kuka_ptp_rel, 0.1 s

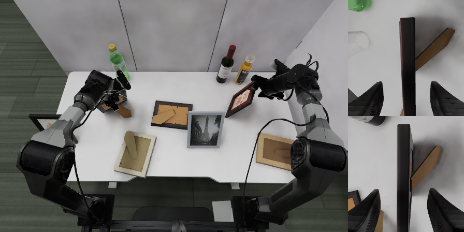R joints -10 109 -94 18 63 10, 451 -331 194, 38 25 -89, -36 -85 -39, 48. L joints -14 100 -82 20 59 36, 411 280 183, 31 24 -92, -75 -53 -39, 48. Camera 3 -5 848, 44 2 -90, 3 -100 -1

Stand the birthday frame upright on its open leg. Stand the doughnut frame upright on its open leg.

R: PTP_REL {A1 0.04, A2 0.11, A3 0.45, A4 0.21, A5 -0.61, A6 -0.16}
R: GRIP(37.7)
L: PTP_REL {A1 0.21, A2 0.20, A3 0.31, A4 -0.05, A5 -0.62, A6 0.05}
L: GRIP(37.4)
